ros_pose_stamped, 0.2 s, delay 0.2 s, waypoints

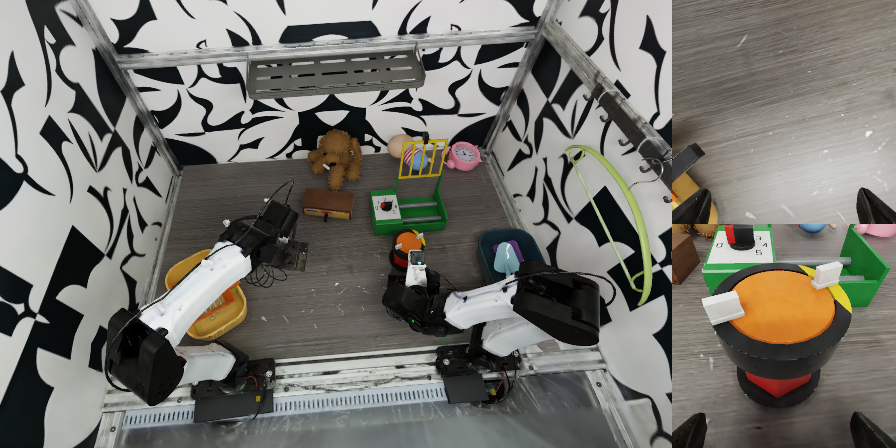R 229 -168 65, 89 -10 -45, -10 -99 4, 85. L 250 163 171, 40 -9 -91, -22 -98 0, 85. Camera -181 50 940, 56 -3 -83, -8 -100 -2
right_pose: {position: {x: 0.2291, y: -0.1684, z: 0.0647}, orientation: {x: 0.851, y: -0.032, z: 0.523, w: 0.041}}
right_gripper: {position: 0.0847}
left_pose: {position: {x: 0.2496, y: 0.1631, z: 0.1706}, orientation: {x: 0.971, y: -0.109, z: 0.210, w: 0.024}}
left_gripper: {position: 0.0851}

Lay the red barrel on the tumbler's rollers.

right_pose: {position: {x: 0.2341, y: -0.1674, z: 0.0755}, orientation: {x: 0.840, y: -0.037, z: 0.541, w: 0.032}}
right_gripper: {position: 0.0843}
left_pose: {position: {x: 0.2491, y: 0.1639, z: 0.1707}, orientation: {x: 0.971, y: -0.109, z: 0.210, w: 0.026}}
left_gripper: {position: 0.0856}
